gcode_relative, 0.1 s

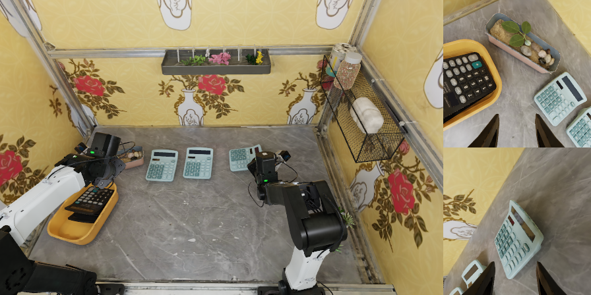R 446 -234 91, 85 5 -52, -40 -58 -71, 46. L 345 287 186, 55 29 -78, 72 -64 27, 41. Camera -149 -120 859, 67 3 -75, 2 -100 -3

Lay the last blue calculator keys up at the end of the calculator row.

T1 G91 G1 X0.4 Y1.9 Z-3.5 A-0.6 B-0.5 C-3.5 S50.5
